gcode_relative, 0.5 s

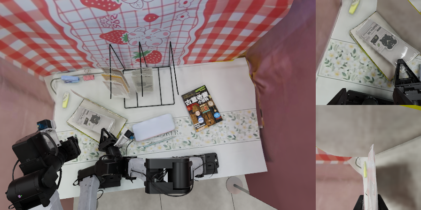R 193 176 87, 90 35 -26, -17 -26 -95, 17. L 149 266 248, 42 10 -90, 23 -97 0, 59. Camera 101 -53 910, 22 -3 -98, -12 -99 0

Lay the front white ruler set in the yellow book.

T1 G91 G1 X-9.8 Y4.2 Z-18.9 A-6.3 B6.9 C4.8 S36.9
T2 G91 G1 X0.0 Y0.0 Z0.0 A0.0 B0.0 C0.0 S59.7
